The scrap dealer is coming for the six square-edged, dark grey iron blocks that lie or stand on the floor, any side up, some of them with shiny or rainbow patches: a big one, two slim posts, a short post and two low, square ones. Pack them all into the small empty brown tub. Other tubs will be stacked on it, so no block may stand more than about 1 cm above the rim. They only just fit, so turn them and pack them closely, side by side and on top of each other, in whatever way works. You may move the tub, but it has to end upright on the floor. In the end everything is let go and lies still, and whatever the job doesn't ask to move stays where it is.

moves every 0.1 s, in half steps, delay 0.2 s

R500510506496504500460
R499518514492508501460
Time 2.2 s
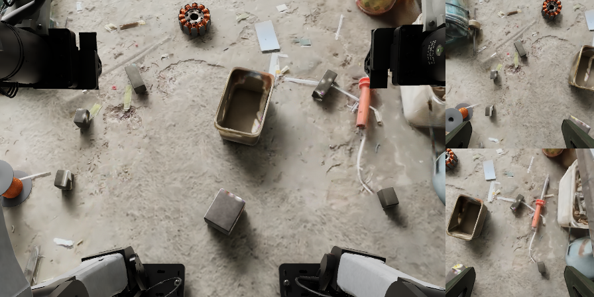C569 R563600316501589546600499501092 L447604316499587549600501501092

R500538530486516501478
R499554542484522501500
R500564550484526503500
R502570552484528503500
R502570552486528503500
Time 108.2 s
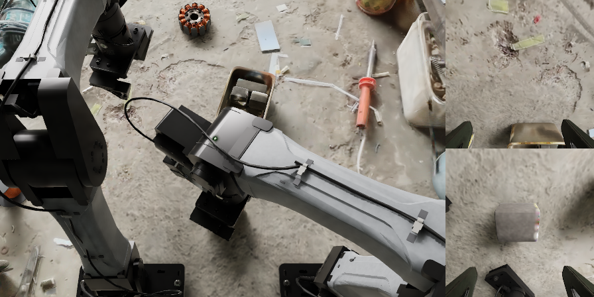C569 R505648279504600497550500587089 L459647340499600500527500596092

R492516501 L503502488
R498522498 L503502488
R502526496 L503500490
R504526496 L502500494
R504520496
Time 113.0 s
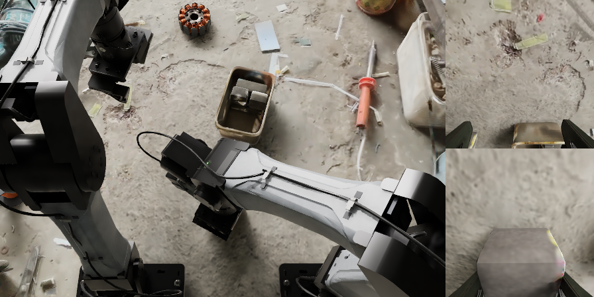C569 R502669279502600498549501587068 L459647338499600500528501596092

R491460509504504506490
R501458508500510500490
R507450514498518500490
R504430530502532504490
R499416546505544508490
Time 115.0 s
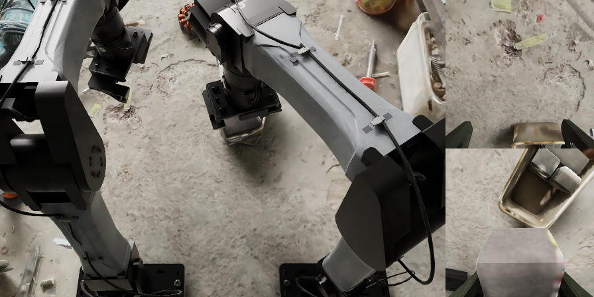C569 R509641315500600499596501528068 L459647338499600500528501596092

R504504558498550502490
R506510558498556502490
R505514544496556500490
R504516534496558500490
R502520522496548500490
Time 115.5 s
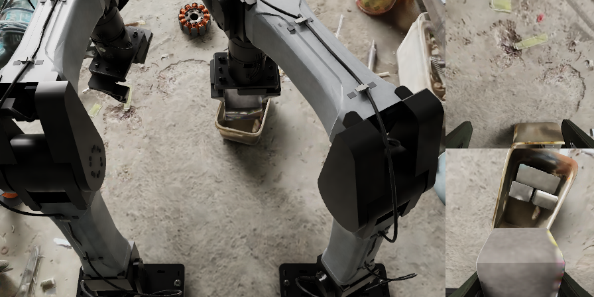C569 R510641328499600500600501499068 L459647338499600500528501596092

R501522514498538500490
R501522508498528500490
R500524506498522500490
R500524504496516500490
R504530498494512500490
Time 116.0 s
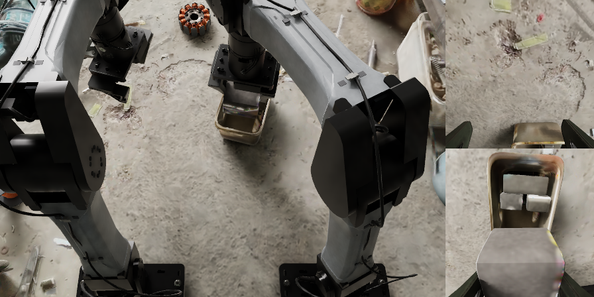C569 R511643330499600499598500478068 L459647338499600500528501596092

R506536496494508498490
R506538496492508499490
R508532493492506499490
R506528494492506499490
R506526494492506499490
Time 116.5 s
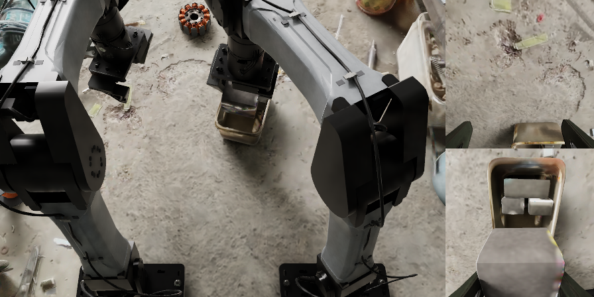C569 R510645332498600500597502474068 L459647338499600500528501596092

R506526494492506499490
R506526494494506498490
R508526493494506498490
R506522494494506498490
R504512498496504498490
R500506500
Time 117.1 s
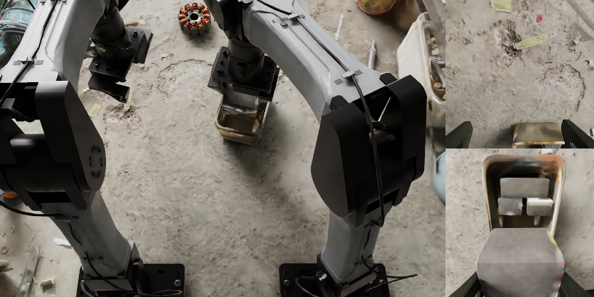C569 R511647331499600499596501473068 L459647338499600500528501596092

hold
hold
hold
R500504498
R500506498
R500510498
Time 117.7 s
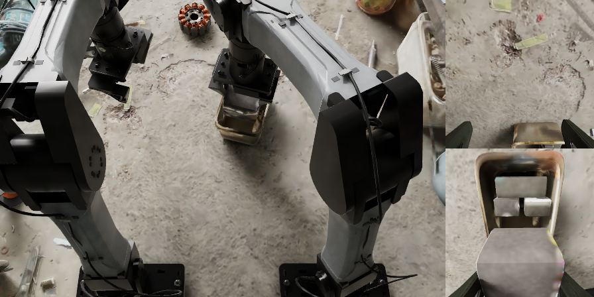C569 R511648331499600498596500471068 L459647338499600500528501596092

R500510496
R500510498
R500508496
hold
hold
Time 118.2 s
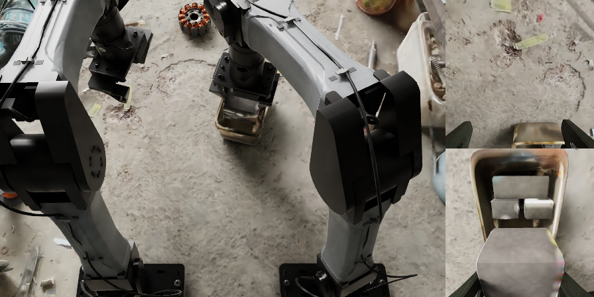C569 R511651331500600497596500471068 L459647338499600500528501596092

R498496500
R498496500
R498496500
R498496500
R498496500
R498496500
R500496500
R500496500
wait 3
R500500502
R498502502
R498508502
R498512500
R500518498
R504522496
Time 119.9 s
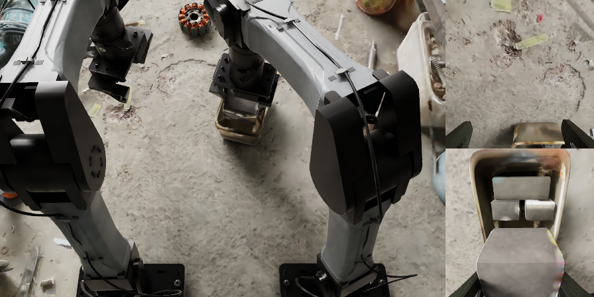C569 R511652331499600498596500471068 L459647338499600500528501596092

R504524498
R502524498
R502530500
R502536500
R502540498
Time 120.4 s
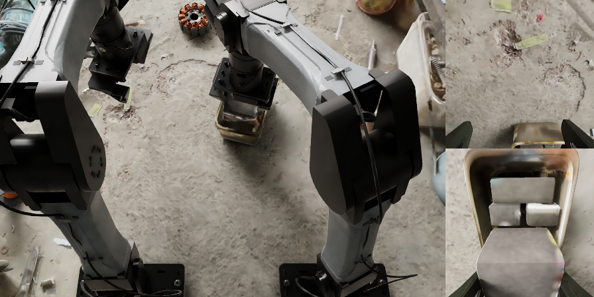C569 R511655332499600499596501471068 L459647338499600500528501596092

R504544498
R504536496494500498490
R504536496494500496490
R504538498494500498490
R504538500
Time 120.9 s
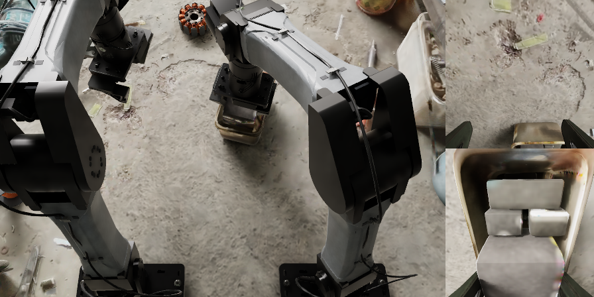C569 R511660332498600500596501471068 L459647338499600500528501596092

R506538498494500498490
R504538496494500496490
R504534496494498496490
R504534496494498498490
R504532496494498498490
